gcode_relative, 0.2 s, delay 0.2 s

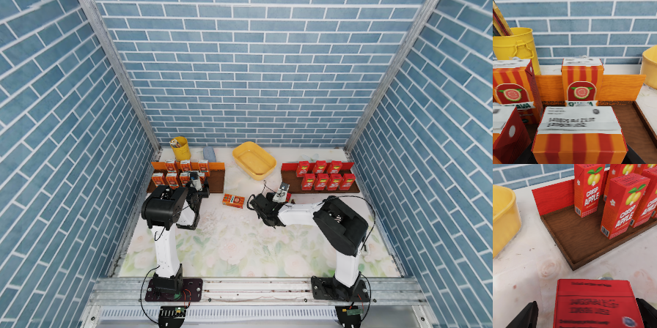R 360 -128 72, 77 -44 -46, -48 -88 4, 83. L 459 272 73, 98 0 -18, 0 -100 0, 59. Camera -116 51 890, 64 -1 -77, 0 -100 1

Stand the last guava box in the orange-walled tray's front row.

T1 G91 G1 X-0.5 Y-1.0 Z-3.9 A-0.4 B0.1 C0.2 S83.8
T2 G91 G1 X0.0 Y0.0 Z0.0 A0.0 B0.0 C0.0 S59.8
